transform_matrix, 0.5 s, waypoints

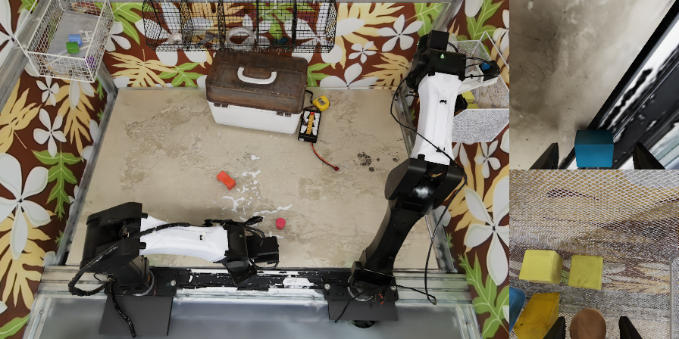R 393 -521 307, 7 -77 -63, -100 -10 1, 42. L 41 30 29, -1 2 -100, -88 -47 0, 54. Camera -134 -34 925, 48 3 -87, 2 -100 -2
right matrix: 0.073 -0.995 0.067 0.393 -0.626 -0.098 -0.774 -0.521 0.777 0.015 -0.630 0.307; gripper: 0.042
left matrix: 0.473 -0.881 -0.006 0.041 -0.881 -0.473 0.015 0.030 -0.016 -0.001 -1.000 0.029; gripper: 0.054

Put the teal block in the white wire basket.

right matrix: 0.077 -0.995 0.064 0.392 -0.626 -0.098 -0.773 -0.521 0.776 0.020 -0.631 0.305; gripper: 0.043
left matrix: 0.478 -0.878 -0.004 0.042 -0.878 -0.478 0.005 0.032 -0.007 0.001 -1.000 0.015
